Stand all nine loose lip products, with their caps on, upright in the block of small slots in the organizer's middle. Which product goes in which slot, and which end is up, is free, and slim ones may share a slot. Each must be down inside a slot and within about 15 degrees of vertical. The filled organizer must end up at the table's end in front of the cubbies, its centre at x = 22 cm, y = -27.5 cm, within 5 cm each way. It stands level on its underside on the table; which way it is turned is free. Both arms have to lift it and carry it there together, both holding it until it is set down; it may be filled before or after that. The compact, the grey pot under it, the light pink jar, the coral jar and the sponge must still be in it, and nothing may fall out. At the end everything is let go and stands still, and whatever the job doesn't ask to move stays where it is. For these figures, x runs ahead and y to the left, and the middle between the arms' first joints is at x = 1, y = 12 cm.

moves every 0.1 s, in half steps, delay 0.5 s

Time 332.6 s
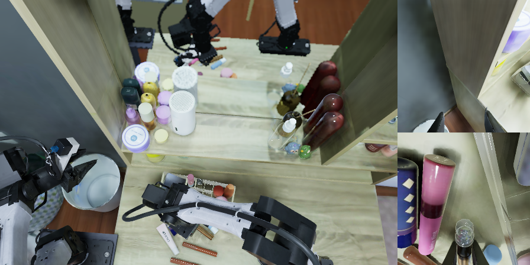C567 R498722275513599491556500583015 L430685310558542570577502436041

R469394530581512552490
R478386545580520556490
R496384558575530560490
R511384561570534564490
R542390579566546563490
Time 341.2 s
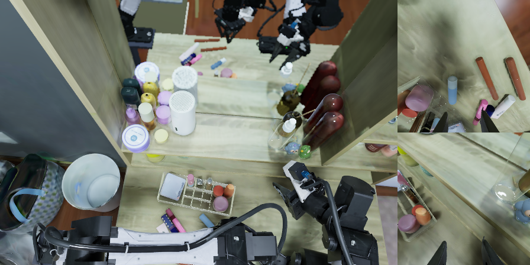C567 R556682299449555566576494564037 L517701256505599514430514429033

R487500494503492507500 L491520513505504506500
R490500493501494506500 L491518513505502506500
R493498495 L491518513507502507500
R497498498 L492514511505502506500
L494512508504502505500
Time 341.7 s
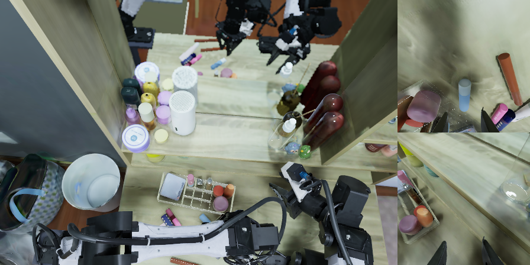C567 R555684299445554564574497567037 L516707263500598518429513430033

L497506505
L499502504
hold
hold
hold
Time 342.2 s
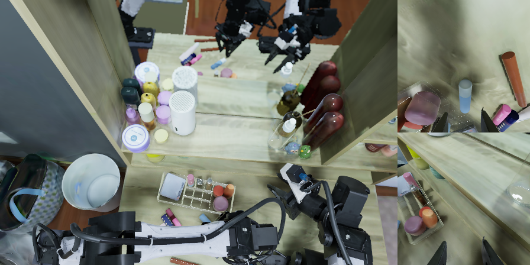C567 R554684298442552563572499569037 L515710264498598520428513432033

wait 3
L500512500499500502494
L502524501499502504494
L500538500498502506500
L500544500497500508500
L498538499498500506500
L498530499
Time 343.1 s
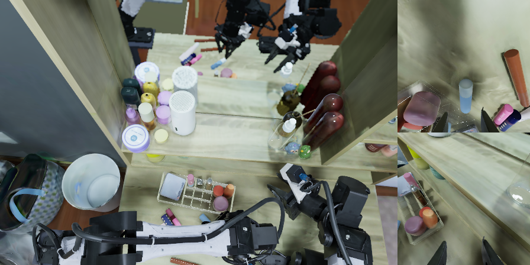C567 R554684298442552563572498569037 L515710264498598521428513432030

L500516497
L500506497
L502500497
hold
hold
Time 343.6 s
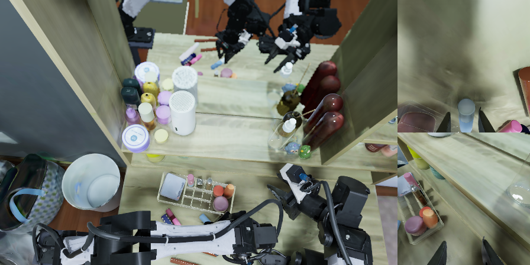C567 R554684298442552563572499569037 L515719265494598520427509432027

hold
hold
hold
L502498497
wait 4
L503498500499500502482
L503498500499500502482
L506498499498500499492
L504498501498500499492
L510478500500500493492
L516456502499500487490
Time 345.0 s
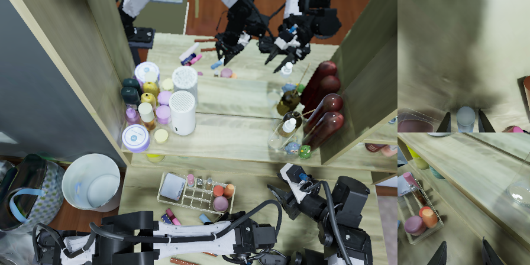C567 R554684298442552563573498569037 L515719265493598520427509432018

L516436499503498482490
L514416498505494479490
L529398491513484460490
L548390485522474445490
L553394476525462430490
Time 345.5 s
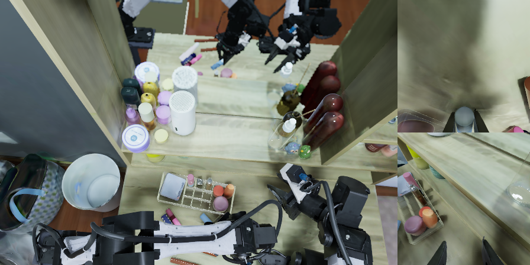C567 R554684298442552563573498569037 L515719265493598520427509433018

L541408470526456428490
L527422490522446427490
L519428511516438425490
L506432551510430424490
L495434577506426421490
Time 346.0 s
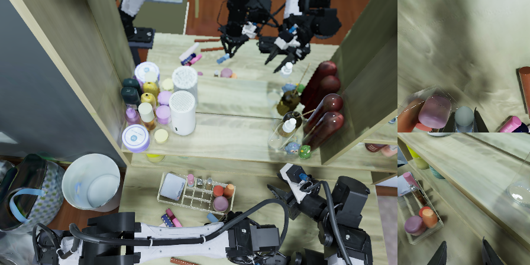C567 R554684298442552563573498569037 L523706263516595526438530428018

L483438576502428421490
L474442575499430421490
L459448569496434422490
L449452565495438421490
L433458568490438420490
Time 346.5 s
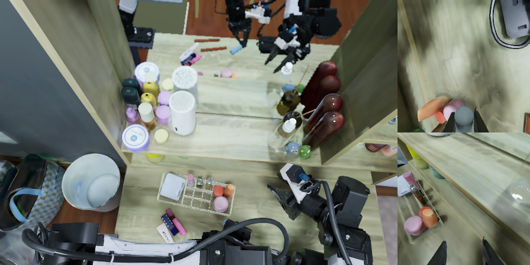C567 R554684298442552563573498569037 L533697262550575543487556418018

L423464571489440419490
L406476571488442420490
L396486568486444422490
L397526559486452444490
L404560552488460462490
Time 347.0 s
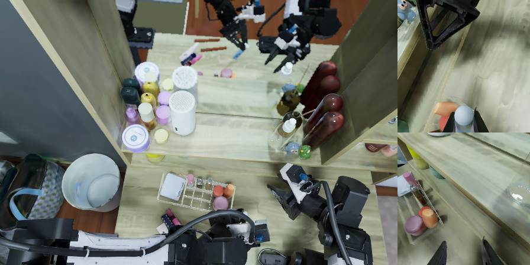C567 R554684298442552563573498569037 L532689273565544562545543422018

L426570543491470481490
L441580535495476497490
L459548523496484499490
L468524514498488499490
L473506510500490497490
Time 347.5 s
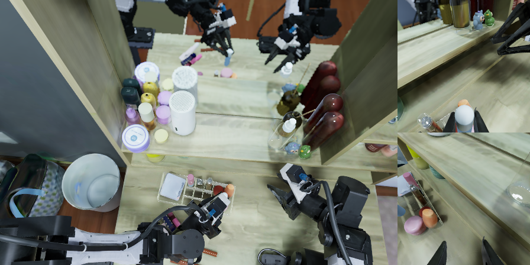C567 R554684298442552563573498569037 L519688284561518577578504437018

L474506509498490499490
L474508509500490500490
L474506509500492500490
L480504508500494500490
L488500506
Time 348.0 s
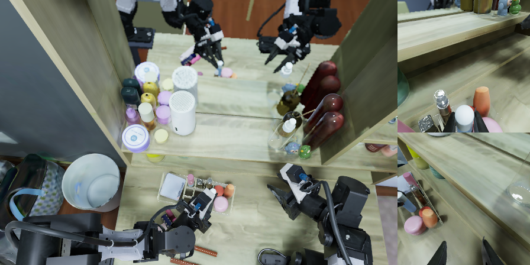C567 R554684298442552563573498569037 L515697287556519580582502442018

L495494504
L499494502
L500494500
L500494500
L500494500
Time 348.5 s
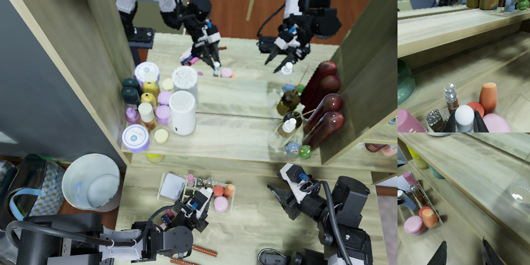C567 R554684298442552563573498569037 L512699288554519582583503445018

L500494500
L501494498
L503494500
L503494500
L501496498
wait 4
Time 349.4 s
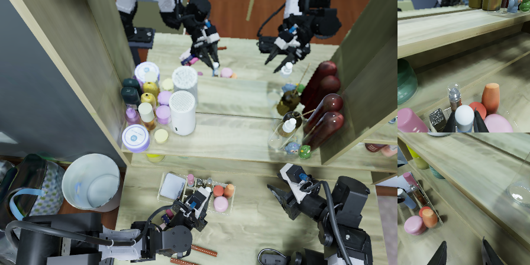C567 R554684298442552563573498569037 L512698288553519583584502445018

L500504500
L500506500498498499490
L500514500
L500520500
L497534500497498505490
L494552501496498509490
L497562500496498509490
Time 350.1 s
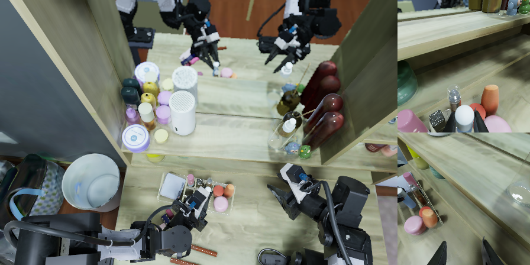C567 R554684298442552563573498569037 L512698288553518583584501445018

L497566500497498508490
L497558500499498509490
L494548501499498509490
L494534501500498507490
L494526501500498507490
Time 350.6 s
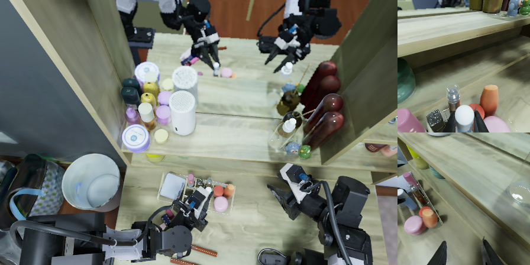C567 R554684298442552563573498569037 L512700289553518583584499446018

L496526499500498507490
L496524499500498507490
L496524499500498507490
L496524499500500507490
L498518499
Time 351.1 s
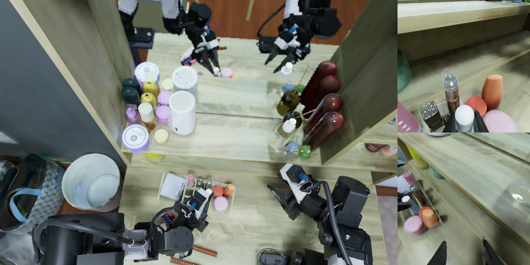C567 R554684298442552563573498569037 L513705289553519583584499446018

L500510500
L501504498
hold
hold
hold
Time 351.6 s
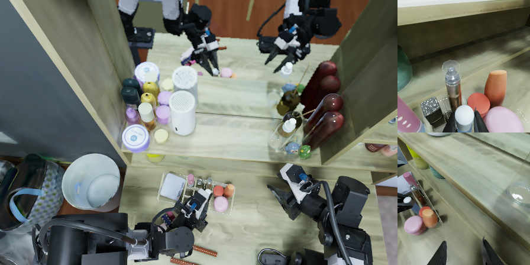C567 R554684298442552563573498569037 L512707289552520583585502447018

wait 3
L500502500499500502515
L500502500500500500515
L504480501500500493511
L510456500500500486500
L512434501504502483500
L513416502507502483500
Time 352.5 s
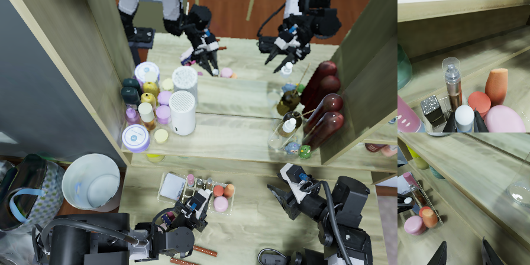C567 R554684298442552563573498569037 L512708289552520583585502447021

L515416489508504489500
L514426476510506497500
L536434449512516511500
L557434425514526522500
L574424430517532534500
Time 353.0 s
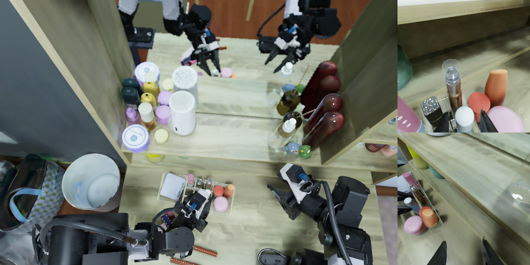C567 R554684298442552563573498569037 L512704289552518583585499447031

L579414443521532539500
L566424456521536547500
L553440456519542553500
L529456476516542558500
L520460492514540556500
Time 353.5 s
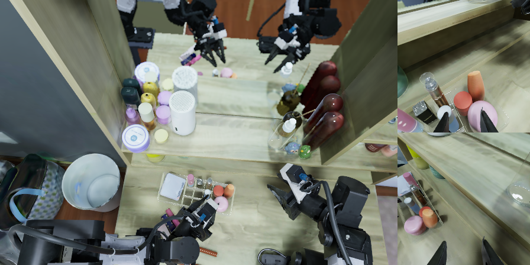C567 R554684298442552563573498569037 L517701279557526578576520438031

L511480488509544563500
L504504483505546569500
L496502475502550567496
L491502471498552565500
L480496469494554564500
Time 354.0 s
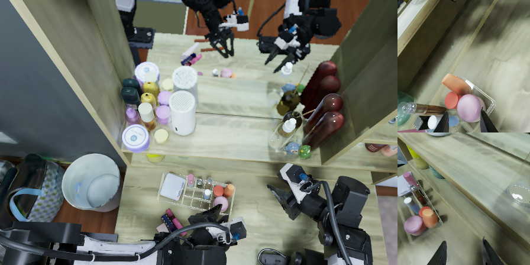C567 R554684298442552563573498569037 L521700273555547569541557429031

L476494468491554562500
L469492468486554561500
L463494466481554562500
L460494467477552560500
L461492468474548555500
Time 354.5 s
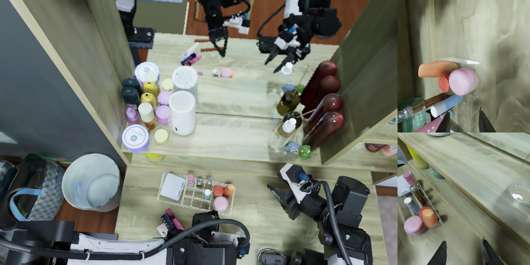C567 R554684298442552563573498569037 L513704269539573556483566427028

L466494471473540545500
L475496477473534535500
L473522490478522524500
L468546500483512520500
L472542502488506514500
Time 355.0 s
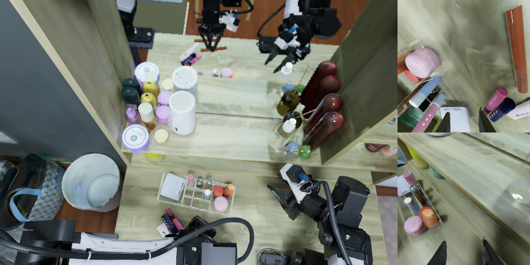C567 R554684298442552563573498569037 L500704264512591540434538435028

L477528498490502510500
L491510496493502503500
L497504498493500500500
L497502498493500500500
L497502498493500500500
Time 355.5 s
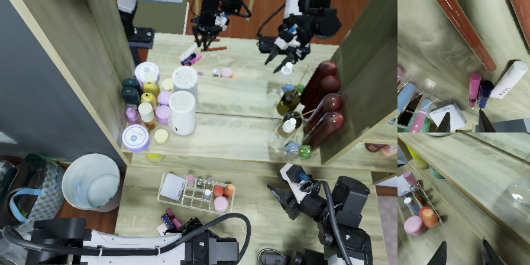C567 R554684298442552563573498569037 L493709263497595531420517442028

L497502498
hold
hold
hold
hold
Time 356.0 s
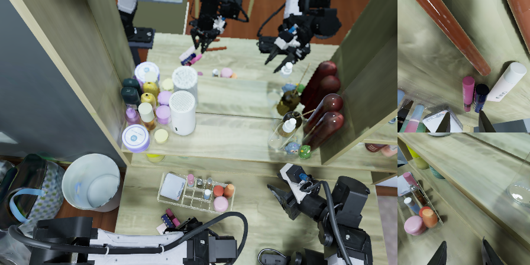C567 R554684298442552563573498569037 L492710263496596529420514442028

hold
hold
L502508501502500501500
L502520501500498503500
L499536502500498507500
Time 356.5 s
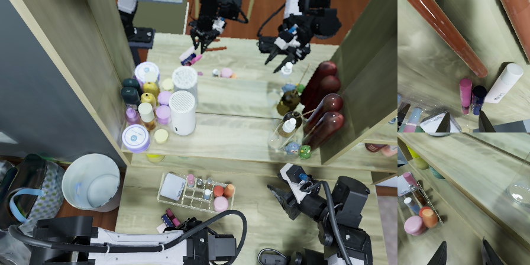C567 R554684298442552563573499569037 L491710263496596527420513442028

L494550501499498512500
L493554500500498514500
L491546499499500512500
L494530498499500509500
L493518500500500507500
L494514501500500507500
L494512501
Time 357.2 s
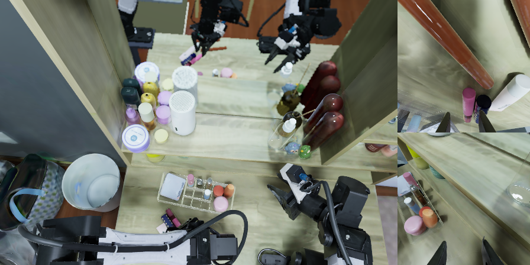C567 R554684298442552563573499569037 L492715263494596527420511442028

L496512499
L497512500
L500508500
hold
hold
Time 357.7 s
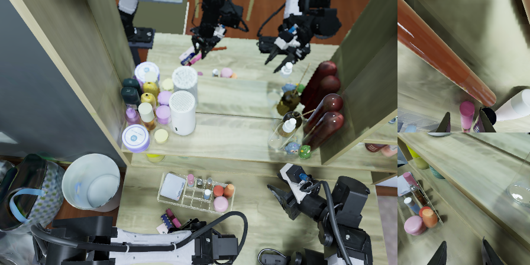C567 R554684298442552563573499569037 L492718263493596527420510441028

L504498501
L504498501
L504498501
L504498501
L504498501
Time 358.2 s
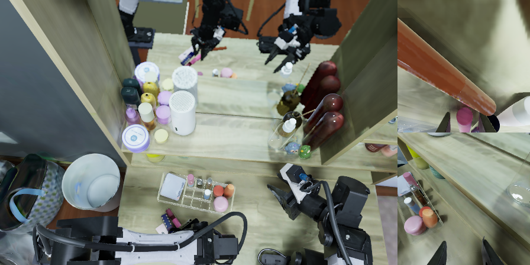C567 R554684298442552563573499569037 L492719263490596527419508441028

L506498499
L504496501
L503498500
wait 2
L500498500501500498480
L500498500501500498480
L500498500501500498492
L500498500501500498493
L506482499500500493493
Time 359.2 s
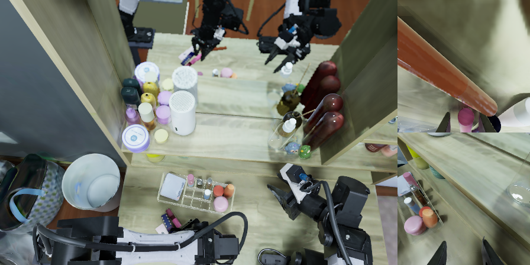C567 R554684298442552563573499569037 L492719263490596527419508441028

L508466499501500488493
L511446498503496482490
L513428499505494479490
L528412495513482465490
L549404493522470452490
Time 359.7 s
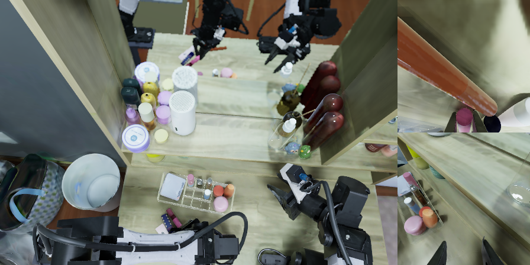C567 R554684298442552563573499569037 L492719263490596527419508441015

L555402488528460439490
L551404487530452433490
L543408501527444426490
L539412518524438421490
L527422531519434421490
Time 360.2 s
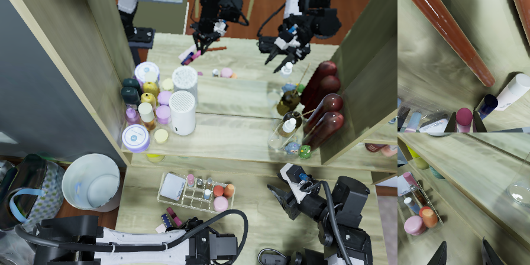C567 R554684298442552563573499569037 L495709263502596529425521437015

L512436538516434425490
L500448556512430428490
L493452573510428426490
L483456573507430424490
L478456573506432426490
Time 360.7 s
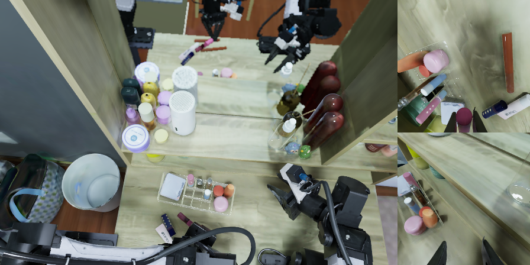C567 R554684298442552563573499569037 L507693261532582547466556425015

L471462565504434425490
L468466563503436423490
L455474564500438424490
L448478566500438424490
L438486567498440423490
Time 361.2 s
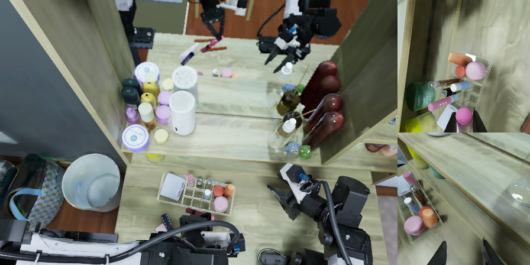C567 R554684298442552563573499569037 L511685270547561564527559424015

L432496565497442424490
L427532559499448443490
L430566551500454458490
L440578541501464478490
L448582532501474496490
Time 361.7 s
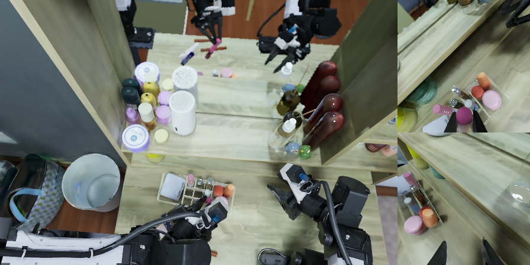C567 R554684298442552563573499569037 L510679281548537579576528441015

L461552521500482500490
L468528514502486501490
L473514510503490500490
L474512509502490501490
L474514509502492504490
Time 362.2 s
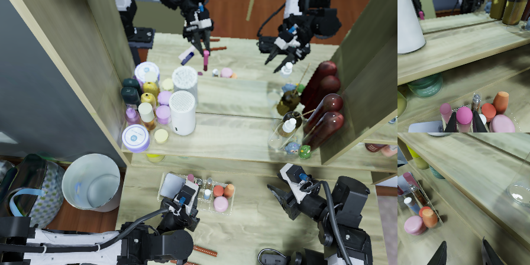C567 R554684298442552563573499569037 L502688289538526589592502460015

L474514509502492504490
L478512507502494504490
L488506504
L494502501
hold
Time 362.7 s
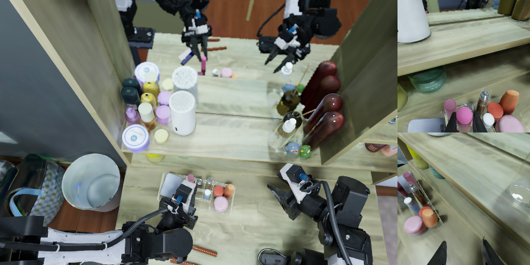C567 R554684298442552563573499569037 L501690290536526590593500463015

hold
hold
hold
hold
L502504501500498500490
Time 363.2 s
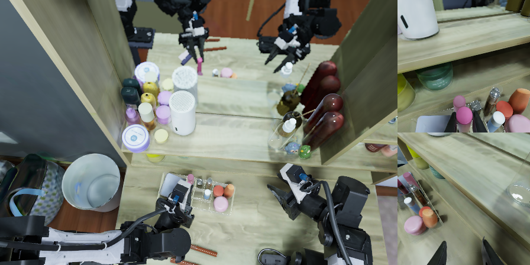C567 R554684298442552563573499569037 L498691291533525591594502466015

L502506501
L502510501
L502510501500498497490
L500522503497496500490
L499534502496494502490
L500540503497494500490
L503538502497494498490
L503528502498494499490
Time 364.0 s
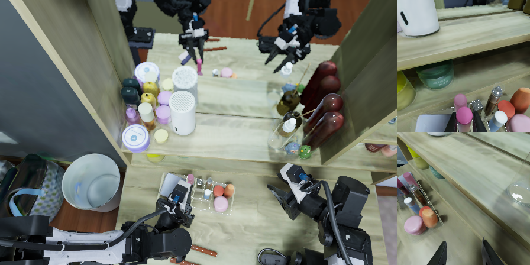C567 R554684298442552563573499569037 L499693291532525591594502466015

L500518503
L503504502
L504502501
L504502501
L506502499
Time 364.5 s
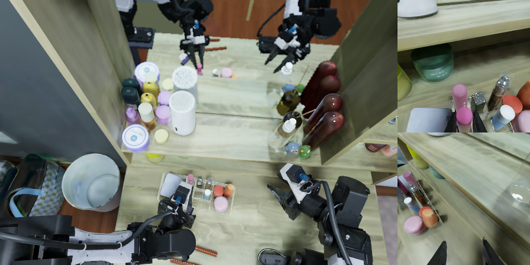C567 R554684298442552563573499569037 L499701291528528592595504469015

L506502499
L506502499
L506502499
L506502499
L506502499
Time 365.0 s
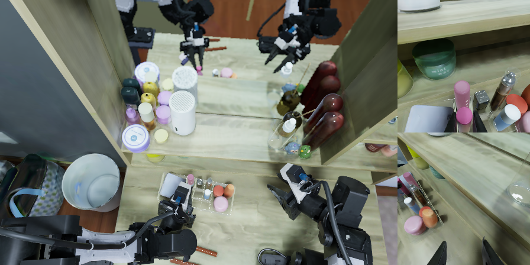C567 R554684298442552563573499569037 L498701292527527592596503471015

L504502498
L504502498
L504502498
L504502498
L504502498498502499515
L504500498498502499515
L503500500498502499511
L500490500
L500472503502498490500
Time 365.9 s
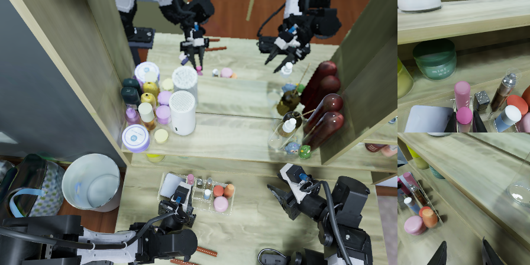C567 R554684298442552563573499569037 L498701292526527593596503472015

L502454504503496485500
L503432502506500485500
L503414502512502486500
L510408500504504488500
L514410498495506494500
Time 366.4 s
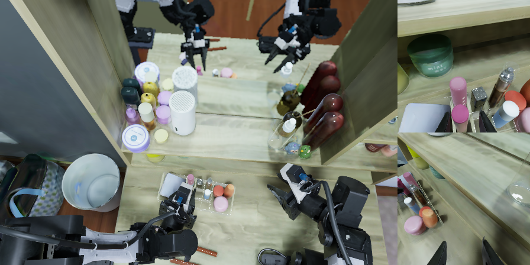C567 R554684298442552563573499569037 L499703291528529591595503470029

L538402488472508478500
L561394477450508460500
L551426465429502452500
L532464454413496453500
L507500449406486460500
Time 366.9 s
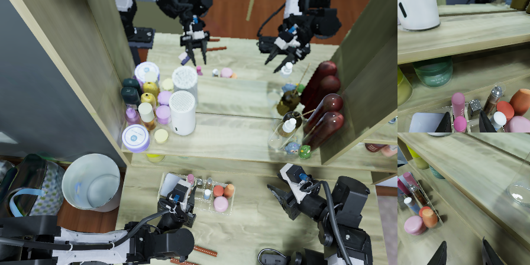C567 R554684298442552563573499569037 L499692291531528591595502468029

L496512443402476465500
L485530441401466477500
L480546442403458488500
L473546444408452492500
L468546445410448495500
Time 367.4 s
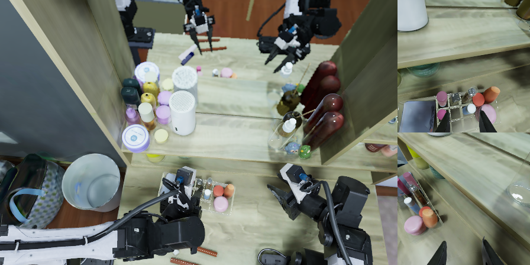C567 R554684298442552563573499569037 L502682287533560573594481473029

L449554444412442499500
L436566445413440505500
L443566452422444506500
L447568458429450506500
L467560470450462501500
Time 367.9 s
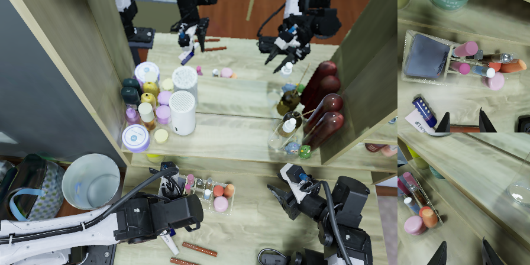C567 R554684298442552563573499569037 L493692281517593533596477514029

L475560480466472500500
L486544485478484499500
L486528485486492502500
L490514486492496501500
L491512489
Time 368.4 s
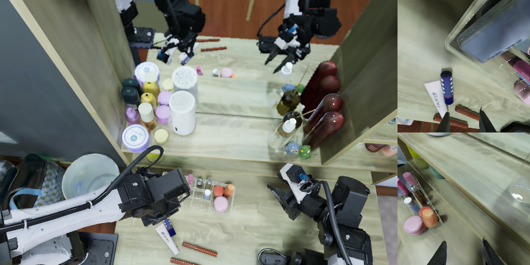C567 R554684298442552563573499569037 L483704279510599495584495554029

L490514490
L490514493
L492510494
L495506497
L497504498
